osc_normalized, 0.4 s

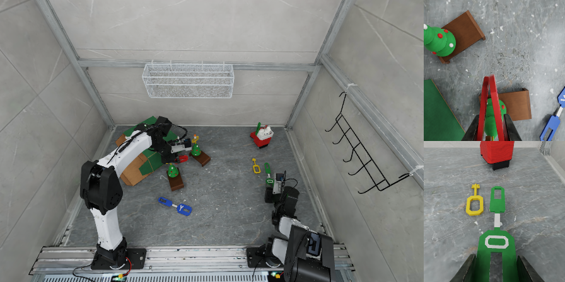R 290 -356 55, 88 -3 -47, -4 -100 0, 43. L 380 100 144, 9 -40 -91, -97 -23 0, 25. Camera -124 -42 876, 65 -2 -76, -1 -100 2

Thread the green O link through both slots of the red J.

[-0.088, 0.289, 0.065, -0.005, -0.016, 0.078, 1.00, 0.000, 0.000, 0.000, 0.000, 0.000, 0.000, 0.73]
